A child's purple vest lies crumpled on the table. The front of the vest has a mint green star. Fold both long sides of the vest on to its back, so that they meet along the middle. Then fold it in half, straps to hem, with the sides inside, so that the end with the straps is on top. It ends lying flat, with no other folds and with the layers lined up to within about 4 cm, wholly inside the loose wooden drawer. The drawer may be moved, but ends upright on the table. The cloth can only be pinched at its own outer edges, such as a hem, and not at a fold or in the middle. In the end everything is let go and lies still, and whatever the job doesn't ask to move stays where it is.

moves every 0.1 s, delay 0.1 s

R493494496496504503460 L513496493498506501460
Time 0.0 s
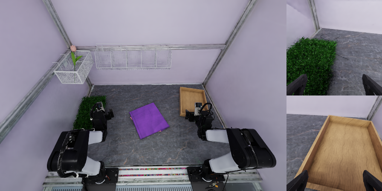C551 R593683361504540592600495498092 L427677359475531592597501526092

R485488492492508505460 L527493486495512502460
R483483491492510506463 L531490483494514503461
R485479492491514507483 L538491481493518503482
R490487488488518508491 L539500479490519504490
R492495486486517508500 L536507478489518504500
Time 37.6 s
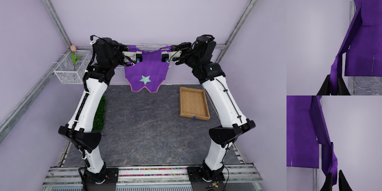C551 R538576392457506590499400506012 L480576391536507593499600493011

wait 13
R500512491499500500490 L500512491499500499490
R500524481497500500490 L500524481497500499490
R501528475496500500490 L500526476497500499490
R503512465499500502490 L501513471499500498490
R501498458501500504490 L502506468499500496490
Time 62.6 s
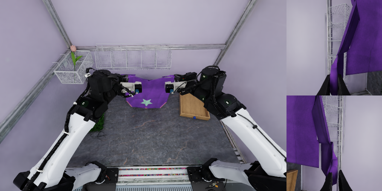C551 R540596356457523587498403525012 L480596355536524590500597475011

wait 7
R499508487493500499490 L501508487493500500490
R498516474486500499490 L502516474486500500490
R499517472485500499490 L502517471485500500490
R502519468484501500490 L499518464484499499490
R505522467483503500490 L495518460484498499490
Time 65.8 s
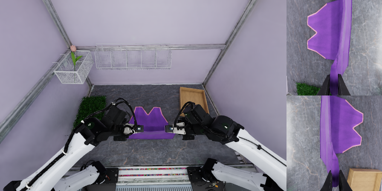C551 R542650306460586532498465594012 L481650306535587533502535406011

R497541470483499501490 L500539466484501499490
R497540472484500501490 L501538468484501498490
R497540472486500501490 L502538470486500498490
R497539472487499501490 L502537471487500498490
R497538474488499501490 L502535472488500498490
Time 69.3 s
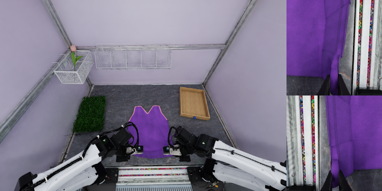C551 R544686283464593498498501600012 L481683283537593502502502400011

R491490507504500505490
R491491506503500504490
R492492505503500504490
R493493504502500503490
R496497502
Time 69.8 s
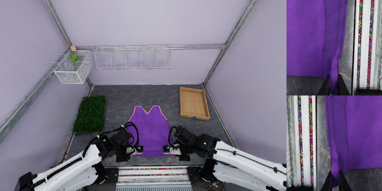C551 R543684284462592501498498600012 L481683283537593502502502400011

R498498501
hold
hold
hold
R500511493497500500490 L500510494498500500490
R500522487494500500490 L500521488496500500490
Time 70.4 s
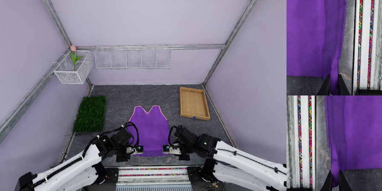C551 R542684285461592502498497600012 L482683284537593503502502400011

R501533484494500500490 L500531485496499500490
R503541482495500499490 L501533486497498499490
R502530487496500499490 L503520494499497498490
R500517493 L505508501500497497490
R499507498499501501515 L506499504501497497515
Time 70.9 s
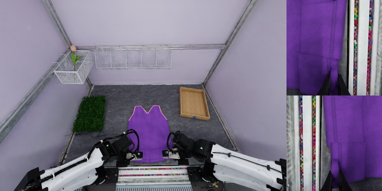C551 R543693280461592499496500600012 L480694278535594498500498400011

R501507498499501500515 L504499503500497498515
R504508496498501499513 L502499501500498499513
R505509495
R505508495
R503505497
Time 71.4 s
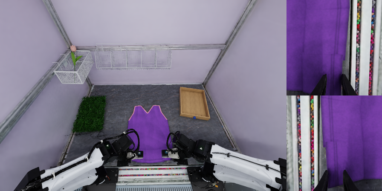C551 R542694281460592499498500600025 L481694279537593499501499400025

R508484498 L493482499
R514465499 L486464499
R513458508500507501511 L481459508501492499511
R509459517502515503511 L478463515502485498511
R509472520501520501506 L473477516500481500506
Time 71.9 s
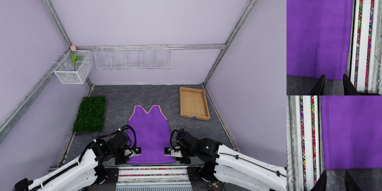C551 R544685282458591502503499600033 L479684282541591506509502400032

R510479522500524500500 L473482516500479500500
R508479527502527501500 L476480519501478499500
R505478531504529502500 L478479521502478497500
R505480533505530503500 L479481523503477497500
R504481535505531503500 L479482524503476497500
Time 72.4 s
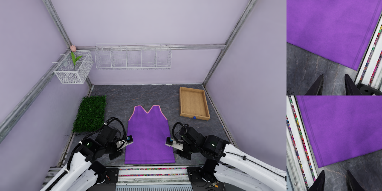C551 R545679289458590513527499596036 L471678290540590519537504407035

R503482538506532504500 L480485524504476496500
R502483539507532505500 L480485526504475496500
R502485540508532505500 L480488528506475496500
R502487541508532505500 L480489531507475496500
R502489542509532505500 L479490533508474497500
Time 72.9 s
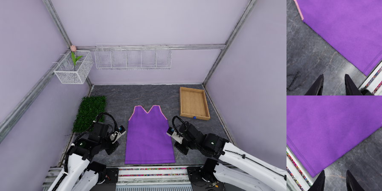C551 R546677298463589528557498582036 L463675299535588533565503424035

R502490543509532506500 L477492533507473497500
R502492543510533506500 L477495533507472497500
R503495543510533506500 L475498533506472497500
R504499542510533505500 L475500533506472497500
R505503541510533505500 L474499534506471497500
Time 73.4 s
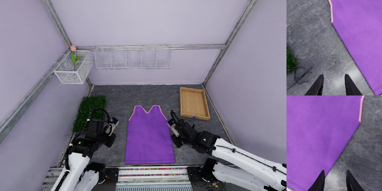C551 R546679311475586545584497554036 L455673310524583550588502453035

R506506539510532505500 L475498533507472498500
R506507536509529505500 L477497530507474498500
R507505531509525504500 L479497526507478499500
R507503527508521503500 L481497522506481500500
R507502523508518502500 L483497518506484500500
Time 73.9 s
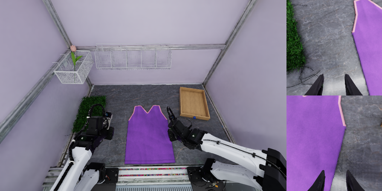C551 R546684321487582555597498526036 L449674320513580558598499480035

R508502520507516501500 L485497515505487501500
R508502519507514501500 L486498513504488501500
R508502517506513500500 L487497512504489501500
R509502516506512500500 L487498512504490501500
R509502516505512499500 L487498512504490501500
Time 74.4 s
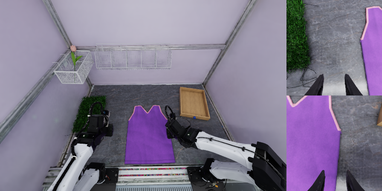C551 R546687325492580559599500513036 L446675324506579561600497493035

R509500514505510499500 L489498509503492502500
R508498512505507498500 L491498507502494502500
R507495510505506499500 L492497505502496503500
R507494510505505498500 L493497504502497503500
R508495509504504498500 L494497504502498503500
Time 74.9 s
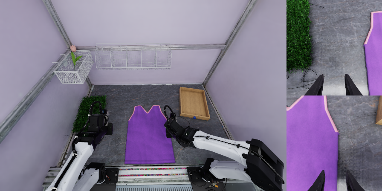C551 R546688327495580560600501507036 L444675326503579562600497499035

R508495508504504497500 L494497504502498503500
R507496507503503498500 L495497504502498502500
R504497505502502498500 L496498503
R502498503 L498498502
R500499502
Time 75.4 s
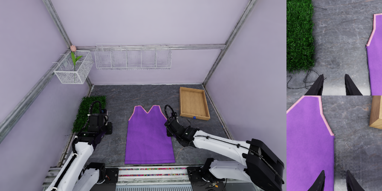C551 R548687329499578563600499503036 L443674327500578563600499501035

R498498501
R498498501
R498498501
R498498501
R498498501
hold
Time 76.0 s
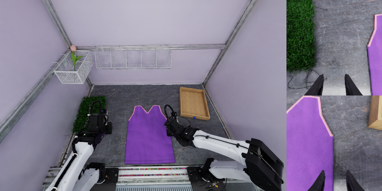C551 R548687329499578563600499503036 L443674327500578563600499501035

hold
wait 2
R498511493
R495520488
R496521487
R497523485
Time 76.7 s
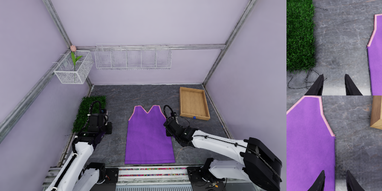C551 R547689328499578563600499503036 L443674327500578563600499501035

R499519488
R498518489
R499517490
R500514492501502501500
R502512494
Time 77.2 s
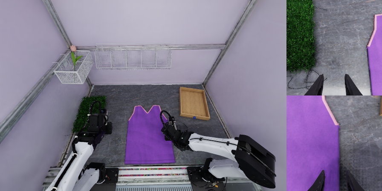C551 R545695325499578562600499504036 L443674327500577563600499501035

R503512495
R503514495
R503513495
R503512495
R503510496
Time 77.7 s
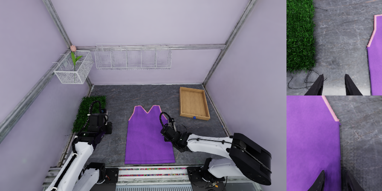C551 R545698324499578562600500502036 L443674327500577563600499501035

R503508496
R503508495
R504508494
R504508494
R504508493500500498464
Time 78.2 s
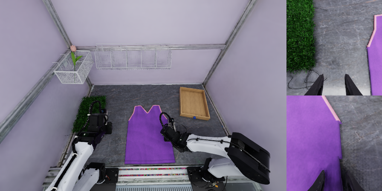C551 R545698325498577563600500502036 L443674327500577563600499501035

R504508493499500498464
R505508493498500498484
R504507494497499498489
R504507494496499498489
R504507494496499498489
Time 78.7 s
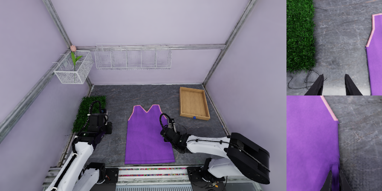C551 R545699325499575566600501501012 L443674327500577563600499501035

R504507494496499498490
R504507494496499498490
R504507494496499498490
R504507494496499498490
R504507494496499498490
R503506495497499498490
R503506495497499499490
R503506495497500499490
R503506495497499498490
R504506495497499498490
R503506495497499498490
R503506495497499498490
R503506495497499498490
R503506495497499498490
R503506495497499499490
R503491495497499492490
R502476495497499486490
R502467495497499482490
R499455499500500479490
R498447504504502477490
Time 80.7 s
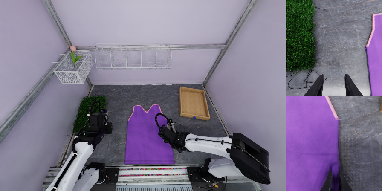C551 R545695322506579561599489505012 L443674327500577563600499501035

R500455506505502481490
R498455506506502479490
R497453505506503476490
R485451506507502473490
R480451507508501472490
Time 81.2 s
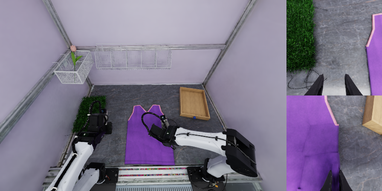C551 R539683322526576559593464506012 L443674327500577563600499501035

R480458505508501473490
R480463504508501474490
R477471504508500482490
R474478504507500489490
R471487505508500496490
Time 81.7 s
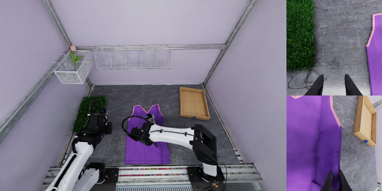C551 R526678322546566560579440506012 L443674327500577563600499501035

R467494506510500501490
R466504505509499502490
R466510505508499502490
R469514506506499500490
R473517507505499498490
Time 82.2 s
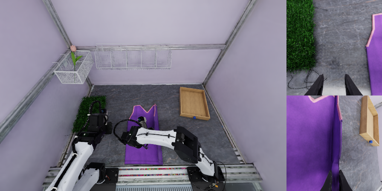C551 R515684322548563561578438504012 L443674327500577563600499501035

R482507506504499499515
R489496505504498500515
R493487505505499502513
R492484505505499502500
R492484505505498502500
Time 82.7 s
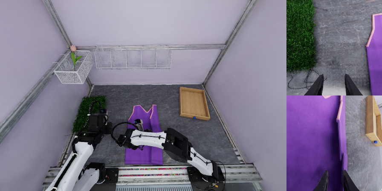C551 R511691322550562561576435504025 L443674327500577563600499501035

R493485505505498502500
R495488504504498501500
R497490504504499501500
R495476504503499507500
R494464503502499512500
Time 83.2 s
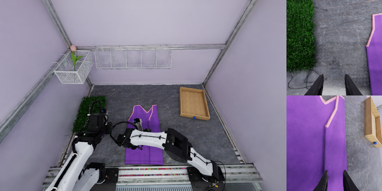C551 R509689323548561563577436503025 L443674327500577563600499502035

R493457501501500516500
R506461510499501517525
R519474518496503515525
R530490523493504513513
R534499527491505512500
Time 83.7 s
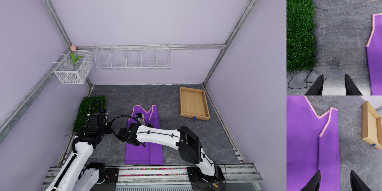C551 R510676324540565565585447501050 L443674327500577563600499502035

R531502527491504513500
R525501524491503515500
R524500525492502516500
R525501526492502516500
R525502525492501516500
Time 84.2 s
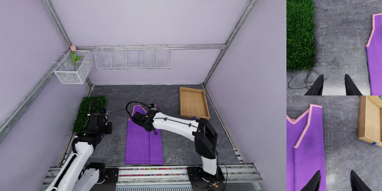C551 R528675336539574554590456495050 L443674327500577563600499502035

R524502526493501516500
R523502526493501516500
R522502526494500516500
R523503526494500516500
R523503526494500516500
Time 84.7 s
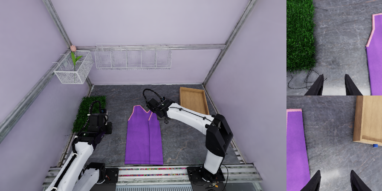C551 R543675347534583544594466491050 L443674327500577563600499502035

R522502526495499516500
R521503527495499516500 L513506497
R521503527496499517500 L527511495
R520503528497499517500 L538517493
R509501523499497514500 L522516495500497501500
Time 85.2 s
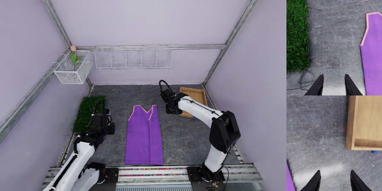C551 R558678355527590533596476486050 L450675326503577563600498497035

R507501525500497514500 L517517496500493501500
R509503529499498515500 L519516497502492501500
R513507532499499515500 L528518495502494501500
R512509528499499513500 L519516496502494501500
R508510523499498512500 L511512499503492501500
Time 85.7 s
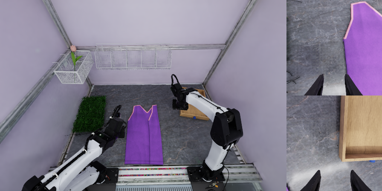C551 R568679363519594527597486481050 L464681323505579561600499494035

R503507521500497511500 L508510500503492501500
R502505522501497511500 L509511499502494501500
R504506520501498510500 L509510499502495501500
R503506518501498509500 L506507500503495501500
R500505516501497508500 L504505500503496501500
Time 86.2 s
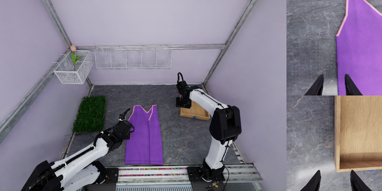C551 R573681367513596523597491479050 L470684322503579561600498498035

R499504515501497508500 L503504501503496502500
R499504514501497508500 L502504501502496502500
R501504514501498507500 L503505501502497502500
R501504513501498507500 L503502501503497501500
R498503512502497507500 L502499503503497501500
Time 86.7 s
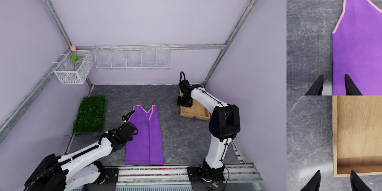C551 R576682370511597522597494479050 L473687321502579561600499499035

R496503510502497506500 L499498503503497501500
R495502509502497506500 L497498503503497502500
R495502509502497506500 L497498503503498502500
R495502510502497505500 L497498503503498502500
R495502510503497505500 L497498503502498502500
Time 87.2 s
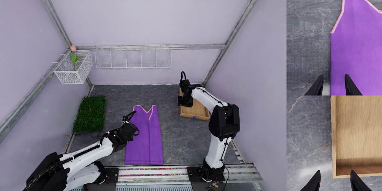C551 R576682370509597521598495479050 L474687321501578562600499500035

R496502509503498504500 L497499502
R496501507503498504500 L498499501
R498501505502499502500
R499501502
hold
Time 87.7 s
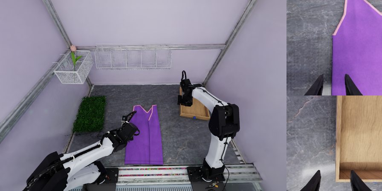C551 R575682373505597523598500481050 L473687322499577563600500502035

R500502499
R501502498
R501502498
R501502498
R501502498
R501502498
R501502498
R501502498
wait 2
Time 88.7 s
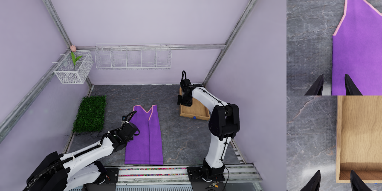C551 R575683373504597524598500481050 L473686322499577564600500502035

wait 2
R502514497500500500493
R504529494500500500492
R505536493500500500495
R503527500503500500493 L501515499
R500517510505500501494 L502530498500501499500
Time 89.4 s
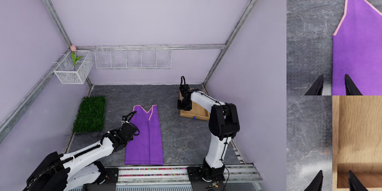C551 R577693368505598519598498481041 L473687322499577563600500502035

R499512513506500501500 L502541496
R499507510505500501500 L500537496
R500503506503500501500 L503524501502501497500
R500499506 L506511505504501496500
R499497506 L504508503503501497500
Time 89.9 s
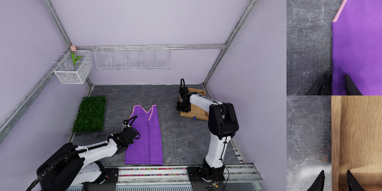C551 R577698369505598522598499481037 L473698321498578562600502501035

R500497505 L502508501
R500497504 L500508498
R500497504 L499508497
R499497504 L498508496
R498497503501499500463 L498508496499501500464
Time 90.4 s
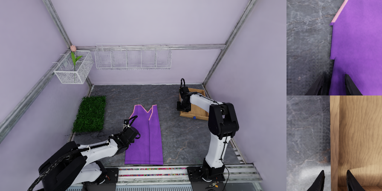C551 R577698370505597522598500480037 L474698322500577564600500501035

R498498503501499500463 L498508496499501500464
R498498502501499500485 L497508495498501501484
R500498502501500500493 L498507495497501501489
R500498502501500500493 L497507494497501502489
R500498502501500500493 L497507494497501502489
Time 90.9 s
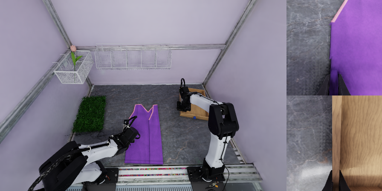C551 R577698370504597523598500480008 L475698323501575566600498501012

R500491502 L496507494497501502490
R500485502 L496507494496501502490
R495483496 L495507494496501503490
R490482492 L496506495497500502490
R481484482 L496506495497500502490
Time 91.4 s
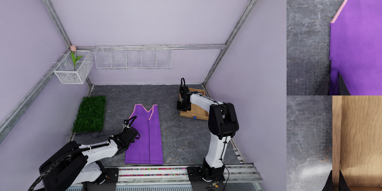C551 R576697370504598522598501481008 L475698323501575567600497501012

R472484472502500499493 L496505495497500502490
R466484464 L496505495497500502490
R467485463 L496505495497500502490
R476485471503502499493 L496505495497500502490
R479486472504503498493 L496505495497500502490
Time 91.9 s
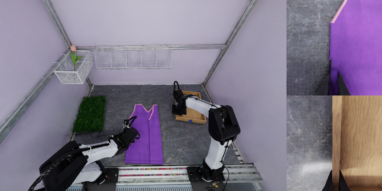C551 R565696360503598520599501484008 L475698323501575567600497501012

R479486471504503498493 L496505495497500502490
R481487473504503498493 L496505495497500502490
R479487472504503498493 L496505495497500502490
R479488471505504498493 L495505495497500502490
R482488474505504498493 L495505495497500502490
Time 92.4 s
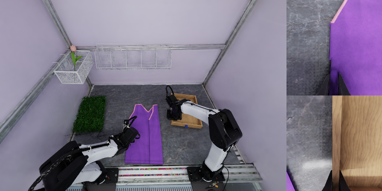C551 R553696349502598519599501486008 L475698323501575567600497501012

R482490474505504498493 L496505495497500502490
R483492475505504498493 L496505495497500502490
R490495481505505498493 L496505495497500502490
R497497487505505498493 L495505495497500502490
R504499495504505498493 L496505495497500502490
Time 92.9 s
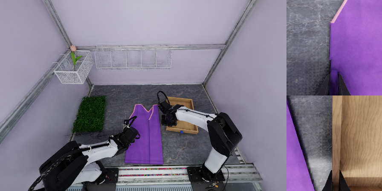C551 R543697339502598520599501486008 L475698323501575567600497501012

R507500497504504498493 L496505495497500502490
R508498497503504498493 L496505495497500502490
R508498496503504497493 L496505495497500502490
R507496496502504498529 L496505495497500502490
R508496496502504498529 L496505495497500502490
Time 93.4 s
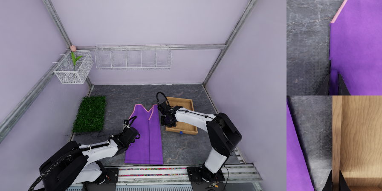C551 R543698339502598522599501485011 L475698323501575567600497501012

R507496496502503498522 L496505495497500502490
R506496496502503498500 L496505495497500502490
R505497496 L496505495497500502490
R503497496 L496505495497500502490
R502488497 L495505495497500502490
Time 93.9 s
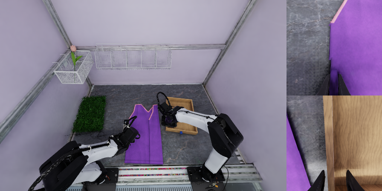C551 R544697339505597524598500482036 L475698323501575567600497501012

R501480498 L495505495497500502490
R501474498 L496505495497500502490
R499472501 L496505495497500502490
R498480501 L496505495497500502490
R499484500 L496505495497500502490
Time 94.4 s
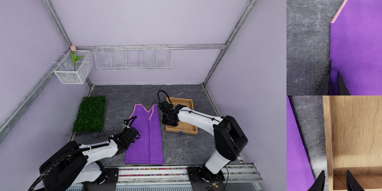C551 R545690338505597525598500482036 L475698323501575567600497501012

R500487499 L496505495497500502490
R499486501 L495505495497500502490
R498485502 L496505495497500502490
R497484502 L496505495497500502490
R498484502 L496505495497500502490
